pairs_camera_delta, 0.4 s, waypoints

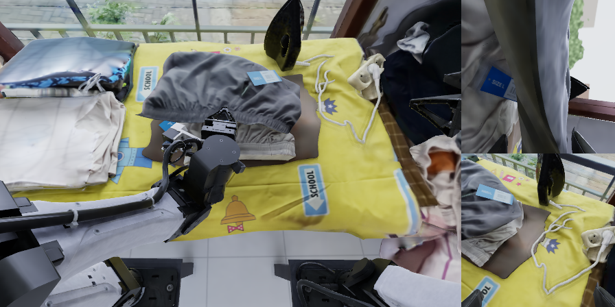R 346 -104 386, -46 -41 79, 84 -49 24, 92. L -14 -72 519, 13 -75 65, 5 -65 -76, 52. Camera 562, -1 -41 -91

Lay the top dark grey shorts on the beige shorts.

R: position x=+0 y=+0 z=+0 grip=+1 | L: position x=+24 y=+17 z=+25 rotation rx=+1.2 ry=-1.4 rz=-5.4 grip=-40
